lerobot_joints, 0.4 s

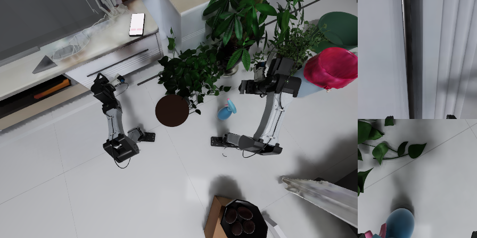R joints -12 77 97 -84 -6 -12, 277 -351 295, 45 0 -89, 1 -100 0, 92. L joints 31 58 38 13 -1 90, 317 504 285, 84 52 -11, -10 -6 -99, 46. Camera -76 -12 882, 26 6 -97, 7 -100 -4
{"right_j1.pos": -12.1, "right_j2.pos": 77.4, "right_j3.pos": 97.5, "right_j4.pos": -83.7, "right_j5.pos": -5.7, "right_j6.pos": -11.5, "right_grip.pos": 100, "left_j1.pos": 31.0, "left_j2.pos": 58.4, "left_j3.pos": 38.5, "left_j4.pos": 13.2, "left_j5.pos": -0.7, "left_j6.pos": 90.0, "left_grip.pos": 49}

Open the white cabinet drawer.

{"right_j1.pos": -12.1, "right_j2.pos": 77.4, "right_j3.pos": 97.5, "right_j4.pos": -83.7, "right_j5.pos": -5.7, "right_j6.pos": -11.5, "right_grip.pos": 100, "left_j1.pos": 31.0, "left_j2.pos": 58.3, "left_j3.pos": 39.1, "left_j4.pos": 13.3, "left_j5.pos": -0.5, "left_j6.pos": 90.1, "left_grip.pos": 49}
